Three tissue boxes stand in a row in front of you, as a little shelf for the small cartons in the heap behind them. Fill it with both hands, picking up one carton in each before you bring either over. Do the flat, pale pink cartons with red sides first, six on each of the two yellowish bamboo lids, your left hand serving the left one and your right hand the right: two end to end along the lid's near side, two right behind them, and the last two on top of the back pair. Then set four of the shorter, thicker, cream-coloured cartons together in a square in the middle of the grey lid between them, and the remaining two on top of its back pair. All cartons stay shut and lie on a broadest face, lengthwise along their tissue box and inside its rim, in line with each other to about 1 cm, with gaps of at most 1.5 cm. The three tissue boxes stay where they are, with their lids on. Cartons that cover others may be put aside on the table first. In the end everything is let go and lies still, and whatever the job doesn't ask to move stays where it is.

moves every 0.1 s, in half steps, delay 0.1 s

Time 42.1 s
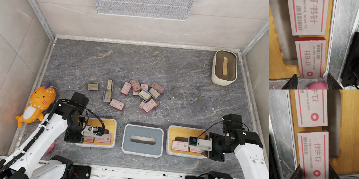C563 R580713283475597505521500598049 L447710297498600493496493400047

hold
hold
hold
R504476500 L500470498
R506452497 L498442496502502498500
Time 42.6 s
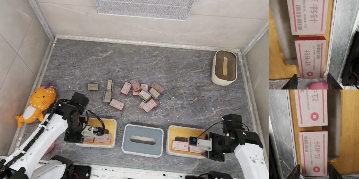C563 R580713283475597505521501598047 L447710297498600493495492400047

R500428522503524492500 L507420511504478498500
R495414545506546483500 L517412526506454495500
R452438563496586482527 L533446543502414496528
R419466575485622488527 L546480553498382496528
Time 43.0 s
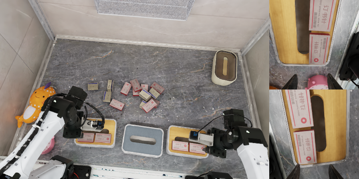C563 R578702289482598512533495594059 L449699302500600498512498401060

R401494591479650490514 L557506562495360494515
R395504614479674488500 L562510574501348494500
R385504633482688486500 L563510584508342495500
R374502642484696484500 L566510588510340497500
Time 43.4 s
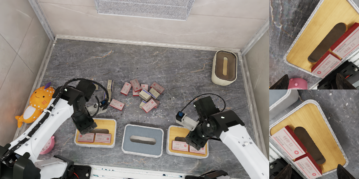C563 R564703298493600502576504565073 L457702310500600495570497429074

R363508649483702488500 L566514590510338497500
R355516648477706490500 L564516592510336499500
R351520646476704497500 L562516594508336499500
R350522644474698501500 L563516598508336501500
